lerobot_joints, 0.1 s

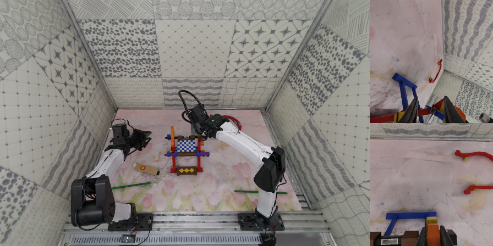R joints 44 110 108 -56 26 34, 396 -26 218, 64 2 -77, 3 -100 1, 18. L joints 6 80 48 -8 37 -74, 380 247 167, 68 -54 -50, 50 -16 85, 34. Camera -118 57 881, 64 -1 -77, 0 -100 0
{"right_j1.pos": 44.3, "right_j2.pos": 109.5, "right_j3.pos": 108.2, "right_j4.pos": -56.0, "right_j5.pos": 25.9, "right_j6.pos": 34.1, "right_grip.pos": 20, "left_j1.pos": 6.0, "left_j2.pos": 79.8, "left_j3.pos": 48.3, "left_j4.pos": -7.5, "left_j5.pos": 37.2, "left_j6.pos": -73.8, "left_grip.pos": 37}

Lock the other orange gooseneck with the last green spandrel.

{"right_j1.pos": 44.7, "right_j2.pos": 109.5, "right_j3.pos": 108.2, "right_j4.pos": -55.8, "right_j5.pos": 25.9, "right_j6.pos": 34.3, "right_grip.pos": 0, "left_j1.pos": 3.6, "left_j2.pos": 84.8, "left_j3.pos": 55.8, "left_j4.pos": -21.2, "left_j5.pos": 23.8, "left_j6.pos": -70.6, "left_grip.pos": 38}
